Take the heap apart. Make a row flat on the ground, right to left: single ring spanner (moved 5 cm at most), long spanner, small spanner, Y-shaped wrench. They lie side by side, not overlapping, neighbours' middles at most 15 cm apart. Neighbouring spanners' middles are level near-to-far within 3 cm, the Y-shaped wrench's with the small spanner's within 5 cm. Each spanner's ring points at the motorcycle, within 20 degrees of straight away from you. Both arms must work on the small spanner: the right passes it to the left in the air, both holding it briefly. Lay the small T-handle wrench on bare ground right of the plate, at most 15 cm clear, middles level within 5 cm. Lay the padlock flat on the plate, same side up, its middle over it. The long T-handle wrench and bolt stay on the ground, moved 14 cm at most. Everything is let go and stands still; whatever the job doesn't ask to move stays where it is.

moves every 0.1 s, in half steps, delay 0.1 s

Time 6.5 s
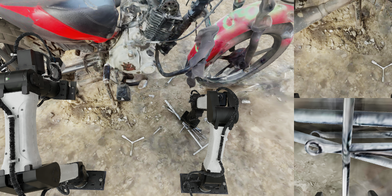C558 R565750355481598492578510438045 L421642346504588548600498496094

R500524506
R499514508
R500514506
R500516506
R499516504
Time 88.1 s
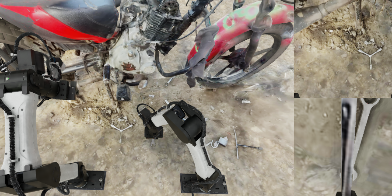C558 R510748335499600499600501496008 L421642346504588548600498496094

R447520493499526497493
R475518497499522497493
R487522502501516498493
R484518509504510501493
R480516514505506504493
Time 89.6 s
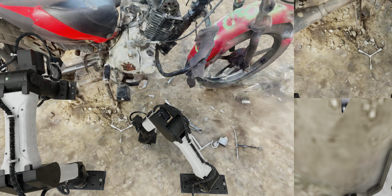C558 R507762332503600495599496485008 L421642346504588548600498496094

R476496519508500507493
R477496517509500505493
R477496517507500505493
R477496517507500505493
R477496517509500505493
R479496516507500505493
R479496516507500505493
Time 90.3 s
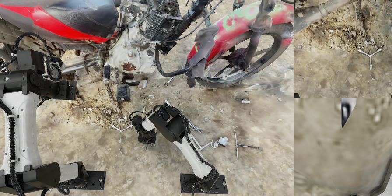C558 R506762332503600496599496485008 L421642346504588548600498496094

R479496516507500505493
R479496516507500505493
R479496516507500505493
R481496512507500505493
R486496510505500504493
R492496505
R494496504
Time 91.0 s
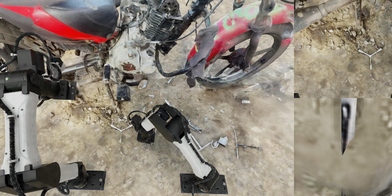C558 R505762333501600497599498485008 L421642346504588548600498496094

R494496504
R496496505
R494496504
R494496504
R496496505
R496496505
R496496505
R496496505
R496496505
R496496505502502501521
R497496503502502501521
R497496503502500501517
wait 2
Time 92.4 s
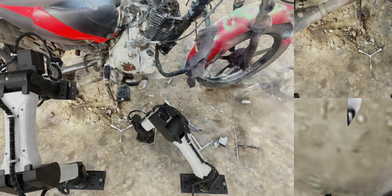C558 R504762334500600499599500484027 L421642346504588548600498496094

R503498497
R503498497
R503498497
R503498497
R503498497
R503498497
R503498497
R503498497
R503498497
R505498498
R505498498
R505498498
R505498498
R505498498
R505466498
R505436498
R513394500500496500485
R515356505503494503485
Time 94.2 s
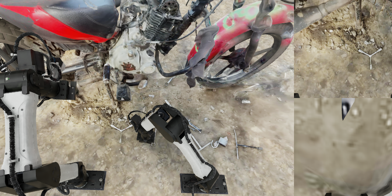C558 R504759333502600498599498485025 L421642346504588548600498496094

R546380508503482503491
R577424505500472500500
R599472498496468494500
R610490497494464493500
R599486504499458497500
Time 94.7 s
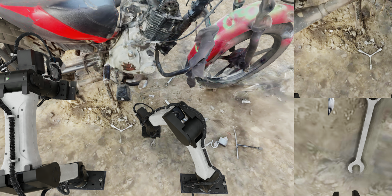C558 R515745334502600497600498497013 L421642346504588548600498496094

R581476512503458503500
R577474524506456507500
R577478528508454507500
R573482529510456508500
R573482533510454508500
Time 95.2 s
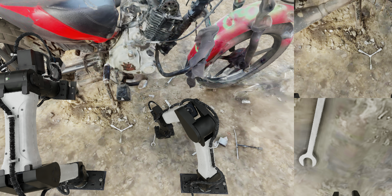C558 R533743334504600494598498519013 L421642346504588548600498496094

R573482539510452508500
R567482539512456509500
R570482541510454508500
R574482542510452508500
R567484544511454506500
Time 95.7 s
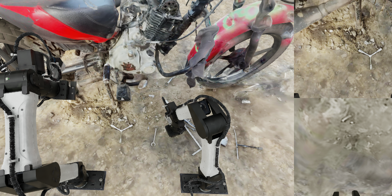C558 R548743339502600494591500541013 L421642346504588548600498496094

R569482549511454506500
R567482554511450506500
R562482557511454506500
R568482559509454505500
R571488551505452504500
